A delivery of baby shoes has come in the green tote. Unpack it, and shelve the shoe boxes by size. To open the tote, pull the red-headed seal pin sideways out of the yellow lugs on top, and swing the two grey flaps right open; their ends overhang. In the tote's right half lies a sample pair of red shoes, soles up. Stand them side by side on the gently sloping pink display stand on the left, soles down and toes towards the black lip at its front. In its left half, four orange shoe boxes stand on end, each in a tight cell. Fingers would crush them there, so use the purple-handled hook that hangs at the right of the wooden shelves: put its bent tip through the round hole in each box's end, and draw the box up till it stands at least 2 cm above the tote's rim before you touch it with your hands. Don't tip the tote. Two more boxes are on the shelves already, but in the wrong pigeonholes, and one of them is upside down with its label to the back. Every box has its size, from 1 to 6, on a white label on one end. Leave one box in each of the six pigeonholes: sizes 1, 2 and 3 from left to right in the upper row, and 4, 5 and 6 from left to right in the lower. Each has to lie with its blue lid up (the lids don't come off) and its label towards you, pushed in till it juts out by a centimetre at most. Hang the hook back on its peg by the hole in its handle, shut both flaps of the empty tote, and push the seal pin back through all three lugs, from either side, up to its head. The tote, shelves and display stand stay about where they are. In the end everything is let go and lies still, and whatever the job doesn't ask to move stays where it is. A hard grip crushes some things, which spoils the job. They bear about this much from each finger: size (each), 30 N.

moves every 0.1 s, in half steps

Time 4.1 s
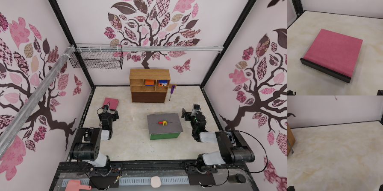C550 R594696376506525597600505493094 L435703376481537591598499521093

R488522504484488486495 L522510488488512504500
R479544507465474473495 L545518477475526510500
R468546513451460461492 L582504458466546516495
R458536517446448454492 L615486447461564520495
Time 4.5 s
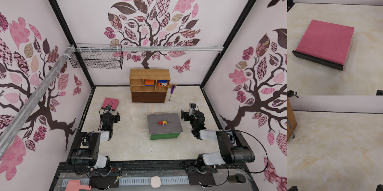C550 R591700377499540592600493504086 L441704372490546588599504509090

R460522502446440454492 L635468444461574522492
R459520486444436456492 L638466441461578524492
R461510460443432462492 L635474434459578525492
R459500444444430468492 L632480428459580525492
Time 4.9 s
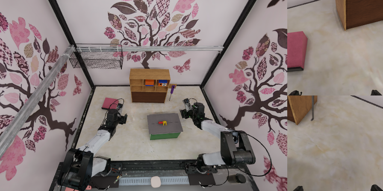C550 R586699379485561578591478535074 L464695366518558580595513470079

R459482423448428476492 L630478427461580524492
R457470410451426484492 L630470427465582522492
R456456390454426491492 L630466425469582521492
R456444377457426497492 L630470425469582519492
